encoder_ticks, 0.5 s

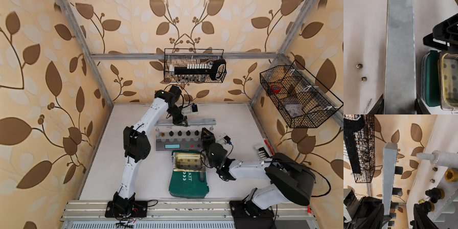R joints 48 85 27 53 41 85, 334 -98 196, 99 12 -7, -5 -15 -99, 44. L joints -28 128 134 -78 30 56, 390 -1 210, -1 -57 -82, -100 -1 2, 38. Camera -144 71 879, 67 1 -75, 0 -100 -1
2598,3016,2352,2652,2517,3015,44,1724,3508,3577,1158,2391,2681,38

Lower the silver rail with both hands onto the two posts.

2590,3017,2348,2712,2521,3070,45,1725,3515,3577,1158,2389,2681,0
